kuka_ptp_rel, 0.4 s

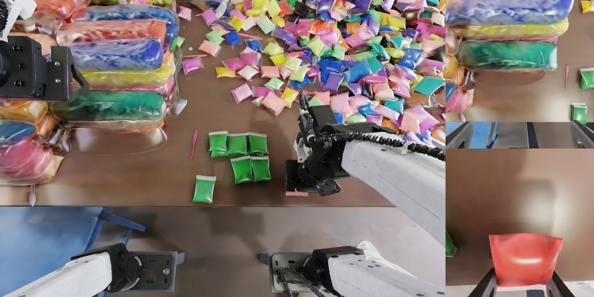R joints 6 79 41 -52 0 11, 195 -193 28, -2 0 -100, -8 -100 0, 47. L joints 13 77 99 -85 5 12, 273 264 309, 47 2 -88, 0 -100 -2, 94. Camera 53 -1 552, 43 0 -90, 0 -100 0

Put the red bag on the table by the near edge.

R: PTP_REL {A1 -0.08, A2 0.03, A3 -0.75, A4 0.99, A5 0.01, A6 -0.16}
R: GRIP(33.6)
